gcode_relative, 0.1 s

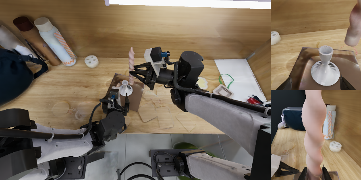R 321 -55 215, 30 95 -6, 95 -30 3, 19. L 284 14 82, 96 -11 -24, -13 -99 -4, 68. Camera 63 -48 547, 47 -3 -88, -2 -100 2

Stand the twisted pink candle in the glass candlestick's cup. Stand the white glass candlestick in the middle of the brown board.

T1 G91 G1 X1.2 Y5.3 Z-1.9 A-0.3 B0.2 C-0.1 S0.0
T2 G91 G1 X-4.6 Y3.4 Z1.8 A0.0 B0.0 C0.0 S68.6
